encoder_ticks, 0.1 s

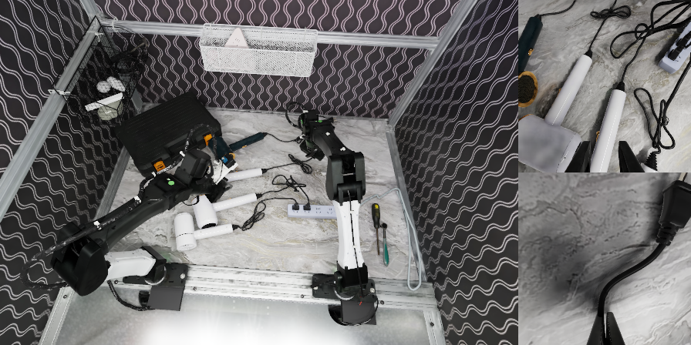R joints 13 141 117 -55 15 49, 515 -230 19, 25 -22 -94, -61 -79 2, 4. L joints -31 69 49 -27 13 12, 269 94 172, 45 -53 -72, -76 -65 1, 26. Camera -163 -30 988, 51 2 -86, 7 -100 1
2200,3654,3379,1426,2218,2607,4,1690,2834,2602,1746,2197,2184,26

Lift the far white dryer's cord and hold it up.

2217,3594,3310,1423,2225,2650,0,1690,2834,2602,1746,2197,2184,26
